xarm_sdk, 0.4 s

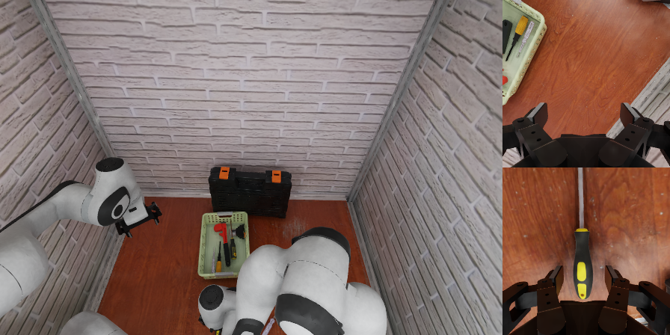R 133 54 24, 0 0 -100, -18 -98 0, 49. L 370 326 314, 0 0 -100, -57 82 0, 85. Camera -121 -52 1157, 69 0 -73, 2 -100 1
right.set_servo_cartesian([132.5, 53.8, 24.3, -180.0, 0.2, -10.4])
right.set_gripper_position(489)
left.set_servo_cartesian([370.0, 325.6, 313.7, 179.8, 0.0, -145.2])
left.set_gripper_position(850)

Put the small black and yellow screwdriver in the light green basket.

right.set_servo_cartesian([132.5, 53.8, 24.3, -180.1, 0.2, -10.4])
right.set_gripper_position(78)
left.set_servo_cartesian([370.0, 325.5, 313.6, 179.7, 0.0, -145.2])
